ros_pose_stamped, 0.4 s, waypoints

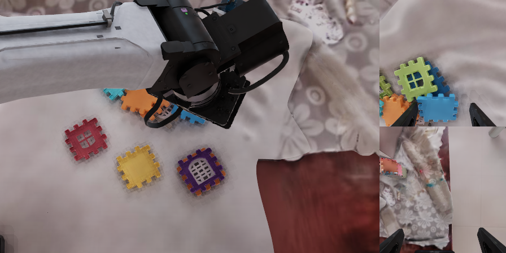R 270 -438 310, 45 2 -89, 1 -100 -2, 95. L 187 23 34, 28 -2 -96, -52 -85 -13, 67. Camera -118 13 711, 36 4 -93, -11 -99 -9
right_pose: {position: {x: 0.2703, y: -0.4383, z: 0.3096}, orientation: {x: -0.972, y: -0.004, z: -0.233, w: 0.011}}
right_gripper: {position: 0.0946}
left_pose: {position: {x: 0.1866, y: 0.0228, z: 0.0337}, orientation: {x: -0.951, y: 0.276, z: -0.140, w: 0.029}}
left_gripper: {position: 0.0666}

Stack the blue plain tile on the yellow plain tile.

right_pose: {position: {x: 0.2702, y: -0.4382, z: 0.3098}, orientation: {x: -0.972, y: -0.004, z: -0.233, w: 0.011}}
left_pose: {position: {x: 0.1902, y: 0.0290, z: 0.0268}, orientation: {x: -0.949, y: 0.280, z: -0.138, w: 0.035}}
left_gripper: {position: 0.0674}
